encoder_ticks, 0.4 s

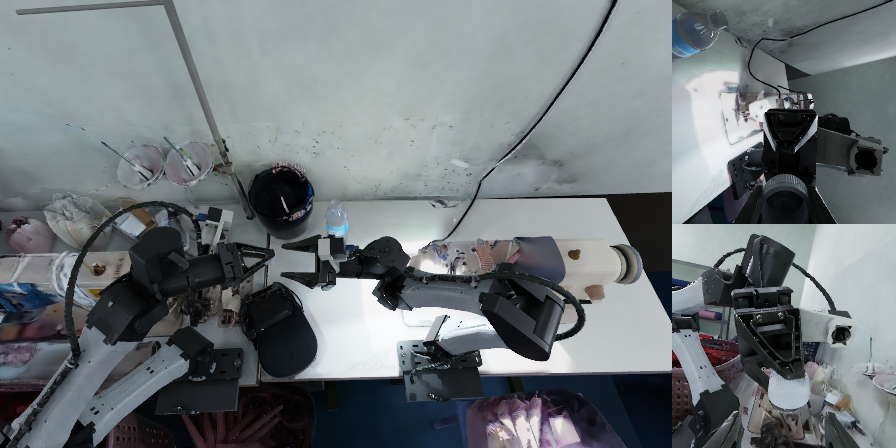R joints 54 71 25 64 -35 -1, 123 52 305, -2 97 26, 98 -3 19, 53. L joints -36 31 48 -35 30 -64, 125 90 320, 36 -89 -27, -17 -34 92, 29. Camera -192 -27 924, 54 -3 -84, -5 -100 0
2667,2856,2332,2780,1647,2041,53,1633,2401,2591,1652,2394,1317,29

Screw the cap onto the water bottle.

2708,2893,2401,2768,1693,2029,52,1640,2383,2595,1673,2404,1321,18
